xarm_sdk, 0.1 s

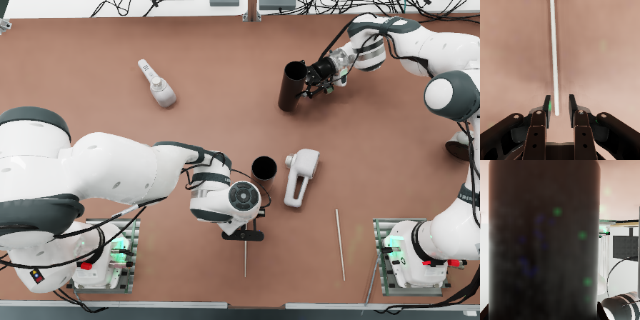R 537 -136 126, -49 87 -7, -87 -49 1, 80. L 91 38 37, 0 0 -100, 5 100 0, 26. Camera -41 36 1041, 32 1 -95, -1 -100 -2
right.set_servo_cartesian([537.3, -135.8, 126.0, 172.0, 85.7, -68.8])
right.set_gripper_position(763)
left.set_servo_cartesian([91.2, 37.5, 37.1, 179.9, 0.1, 176.9])
left.set_gripper_position(247)

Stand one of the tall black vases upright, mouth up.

right.set_servo_cartesian([540.3, -136.2, 114.8, 179.3, 84.9, -61.4])
right.set_gripper_position(378)
left.set_servo_cartesian([88.8, 34.3, 20.5, 179.8, -0.4, 178.0])
